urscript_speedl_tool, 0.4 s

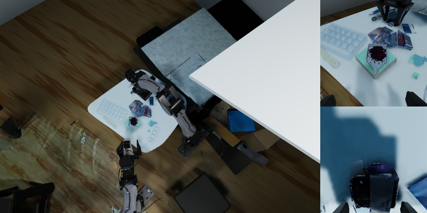R -110 1349 486, 2 100 -1, 78 -2 -62, 59. L -170 1262 179, -5 42 91, 100 -1 6, 80. Camera 1368, 0 96 29, 100 0 0

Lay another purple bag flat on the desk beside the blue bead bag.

speedl(in_tool([0.008, 0.023, -0.095, 0.02, 0.01, 0.10]), a=5) # right
rq_move(91) # right
speedl(in_tool([0.000, 0.000, 0.000, 0.00, 0.00, 0.00]), a=5) # left
rq_move(32) # left
